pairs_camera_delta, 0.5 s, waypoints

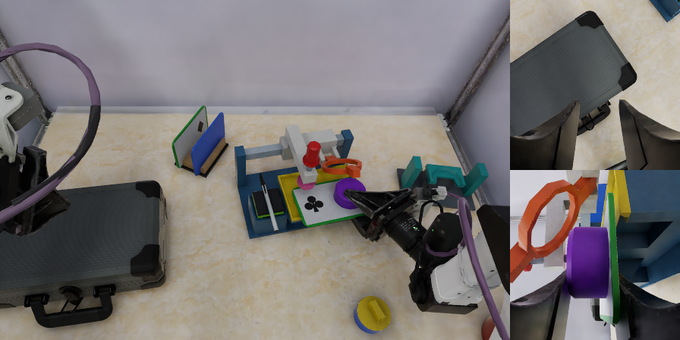R 195 59 725, -54 -64 55, 1 65 76, 34. L -273 34 468, 30 -16 94, 91 34 -23, 38. Camera 719, 2 -61 -79

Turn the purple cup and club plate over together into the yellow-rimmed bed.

R: position x=-12 y=-19 z=+11 rotation rx=+2.4 ry=+0.0 rz=+1.4 grip=-34 | L: position x=+0 y=+0 z=+0 rotation rx=+0.0 ry=+0.0 rz=+0.1 grip=+1
